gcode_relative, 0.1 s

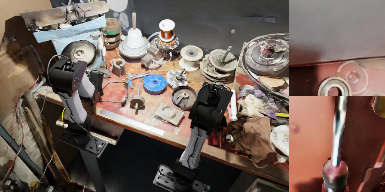R 273 -287 18, -9 -25 -96, 38 -90 20, 22. L 271 367 15, 53 57 -62, 71 -70 -4, 28. Camera -400 -253 999, 58 27 -77, 43 -90 0

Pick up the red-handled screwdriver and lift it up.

T1 G91 G1 X0.0 Y0.0 Z0.0 A0.0 B0.0 C0.0 S0.0
T2 G91 G1 X-4.2 Y-5.5 Z14.8 A0.0 B-0.2 C-0.9 S0.0
